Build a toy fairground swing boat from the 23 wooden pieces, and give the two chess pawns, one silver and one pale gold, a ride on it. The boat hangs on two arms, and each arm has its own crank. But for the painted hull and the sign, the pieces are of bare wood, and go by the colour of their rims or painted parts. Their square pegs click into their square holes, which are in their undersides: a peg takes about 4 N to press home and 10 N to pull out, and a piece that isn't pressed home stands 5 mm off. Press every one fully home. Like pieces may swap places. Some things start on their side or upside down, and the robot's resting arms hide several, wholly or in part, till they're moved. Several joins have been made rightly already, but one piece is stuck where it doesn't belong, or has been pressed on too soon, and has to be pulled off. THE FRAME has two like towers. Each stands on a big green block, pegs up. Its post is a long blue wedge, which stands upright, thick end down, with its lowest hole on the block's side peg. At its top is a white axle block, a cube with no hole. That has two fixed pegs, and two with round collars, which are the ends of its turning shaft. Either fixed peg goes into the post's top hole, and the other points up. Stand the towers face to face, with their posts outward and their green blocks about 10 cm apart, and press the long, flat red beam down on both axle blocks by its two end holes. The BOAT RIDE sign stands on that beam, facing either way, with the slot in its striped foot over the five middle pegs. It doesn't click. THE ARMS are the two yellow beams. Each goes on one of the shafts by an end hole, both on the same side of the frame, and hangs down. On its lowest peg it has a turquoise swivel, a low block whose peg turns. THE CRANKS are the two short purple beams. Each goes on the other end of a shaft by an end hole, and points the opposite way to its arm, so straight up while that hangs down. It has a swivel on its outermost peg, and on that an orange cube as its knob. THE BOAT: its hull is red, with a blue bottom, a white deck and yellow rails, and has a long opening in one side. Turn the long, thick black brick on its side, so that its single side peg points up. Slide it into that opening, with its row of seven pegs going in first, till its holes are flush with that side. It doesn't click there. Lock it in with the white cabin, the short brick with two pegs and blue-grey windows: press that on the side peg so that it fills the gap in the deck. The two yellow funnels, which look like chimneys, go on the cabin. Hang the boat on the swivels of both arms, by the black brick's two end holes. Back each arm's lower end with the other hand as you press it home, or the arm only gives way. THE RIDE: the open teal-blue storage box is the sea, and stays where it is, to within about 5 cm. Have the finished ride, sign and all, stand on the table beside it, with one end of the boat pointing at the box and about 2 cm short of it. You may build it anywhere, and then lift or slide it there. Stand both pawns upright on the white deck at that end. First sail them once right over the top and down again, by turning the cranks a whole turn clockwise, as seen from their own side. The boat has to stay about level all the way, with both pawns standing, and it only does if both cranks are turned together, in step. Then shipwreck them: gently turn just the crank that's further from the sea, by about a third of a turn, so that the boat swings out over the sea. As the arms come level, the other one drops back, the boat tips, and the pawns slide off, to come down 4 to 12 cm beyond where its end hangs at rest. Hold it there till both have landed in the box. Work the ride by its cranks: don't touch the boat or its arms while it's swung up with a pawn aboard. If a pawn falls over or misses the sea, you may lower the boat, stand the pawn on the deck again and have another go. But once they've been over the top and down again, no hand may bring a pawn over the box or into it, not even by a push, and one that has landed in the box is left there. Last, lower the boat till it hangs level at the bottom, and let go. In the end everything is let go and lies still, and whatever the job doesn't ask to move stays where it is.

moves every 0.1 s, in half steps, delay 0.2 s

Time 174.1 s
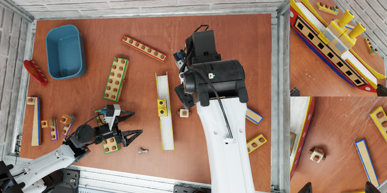C579 R522633270504600506586493550067 L470655243590530531543438434093

R547562517494460504500
R545574513492460505500
R539576512492462507500
R537576514494464506500
R531572510497468508500
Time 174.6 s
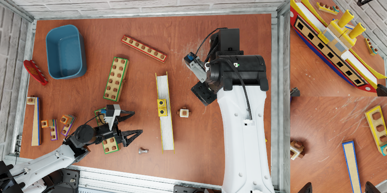C579 R534642273504600503575495566067 L470655243590530531543438434093

R520558507499474508500
R512552505499478508500
R506544506499480508500
R504542504499484508500
R500534498497488508500
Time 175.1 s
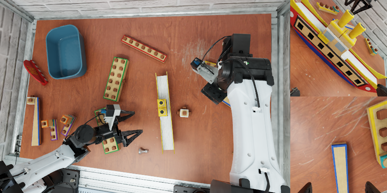C579 R541653275503600502566496575067 L470655243590530531543438434093

R498532494495490508500
R496528494494490506500
R495530492494492506500
R495528490495492508500
R495526488495494508500
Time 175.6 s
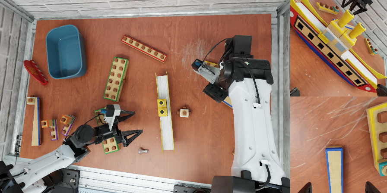C579 R543657276503600503563496578067 L470655243590530531543438434093

R495526490495494508500
R493526490494494506500
R491524491494494506500
R491522489494494506500
R493520488492494507500
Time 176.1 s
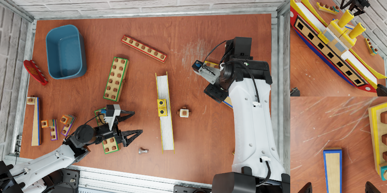C579 R544660277503600503561496579067 L470655243590530531543438434093

R493518488492496507500
R491516489492496507500
R491512489495496508500
R493510488494496506500
R491510491494496506500
